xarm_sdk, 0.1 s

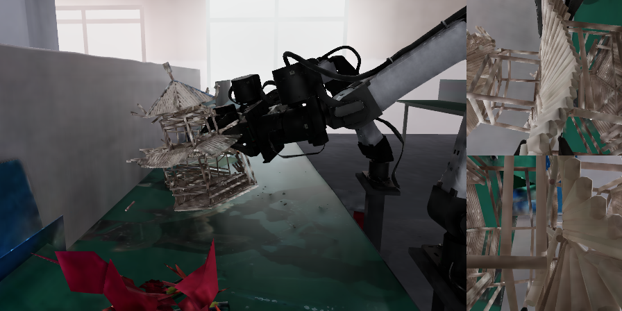R 491 110 210, 51 83 -24, 28 10 96, 25. L 416 243 232, 81 -54 -25, -39 -17 -91, 21. Camera 312 973 349, 13 -97 -20, -99 -14 0
right.set_servo_cartesian([490.7, 110.3, 209.6, 103.9, -10.2, 146.1])
right.set_gripper_position(234)
left.set_servo_cartesian([416.2, 243.3, 231.5, -105.2, -20.1, -118.3])
left.set_gripper_position(196)

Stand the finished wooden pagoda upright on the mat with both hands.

right.set_servo_cartesian([512.7, 137.4, 194.6, 98.5, -4.3, 146.3])
right.set_gripper_position(140)
left.set_servo_cartesian([435.8, 269.0, 216.4, -99.0, -13.1, -122.1])
left.set_gripper_position(95)
